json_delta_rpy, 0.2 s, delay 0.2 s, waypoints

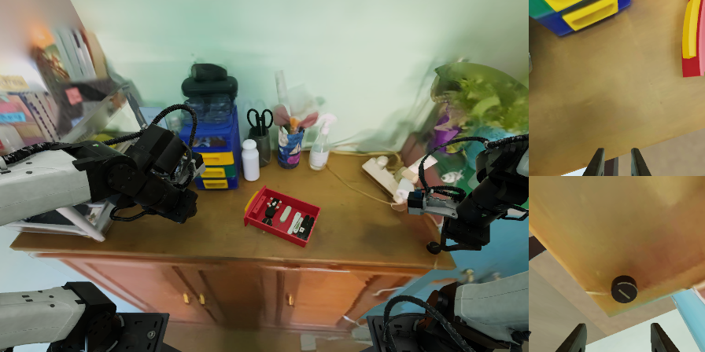R 190 -417 66, 0 0 -100, 84 -54 0, 50. L 231 185 115, 36 -15 -92, -40 -92 0, 21. Camera -79 -4 555, 69 2 -72, 1 -100 -1

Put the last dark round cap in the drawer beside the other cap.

{"right": {"position": {"x": 0.7, "y": 1.4, "z": -4.0}, "rotation": {"roll": 0.4, "pitch": 0.2, "yaw": 0.9}, "grip": 0.54}, "left": {"position": {"x": -5.1, "y": 14.4, "z": 10.7}, "rotation": {"roll": -1.3, "pitch": -0.4, "yaw": -4.1}}}
